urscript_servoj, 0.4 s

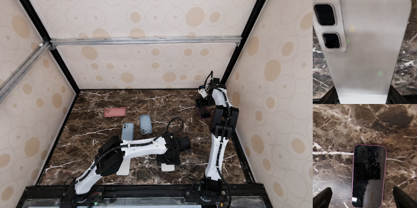R joints -12 137 120 -57 -9 -27, 529 -390 68, 31 9 -95, 29 -96 0, 94. L joints -70 133 111 -68 2 -71, 141 -123 51, -3 -2 -100, 0 -100 2, 71. Camera -133 -62 885, 64 0 -77, -1 -100 0
servoj([-0.2109, 2.3898, 2.1009, -0.9892, -0.1523, -0.4755]) # right
rq_move(2) # right
servoj([-1.2260, 2.3142, 1.9377, -1.1877, 0.0351, -1.2411]) # left
rq_move(63) # left

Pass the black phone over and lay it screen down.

servoj([-0.2138, 2.4450, 2.0590, -0.8848, -0.1417, -0.4228]) # right
rq_move(0) # right
servoj([-1.2308, 2.3528, 1.8569, -1.1361, 0.0196, -1.2565]) # left
rq_move(96) # left
